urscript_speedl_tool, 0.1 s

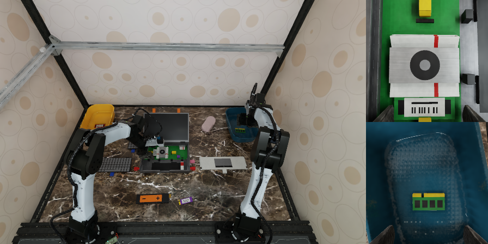R 370 783 655, 3 91 42, 100 1 -10, 75. L -145 849 501, 50 87 -2, 2 -3 -100, 70. Camera 875, 2 76 65, 100 -2 0

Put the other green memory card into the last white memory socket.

speedl(in_tool([-0.037, 0.001, 0.112, 0.00, 0.00, 0.00]), a=5) # right
rq_move(46) # right
speedl(in_tool([-0.059, 0.132, -0.107, 0.14, -0.25, -0.30]), a=5) # left
rq_move(64) # left
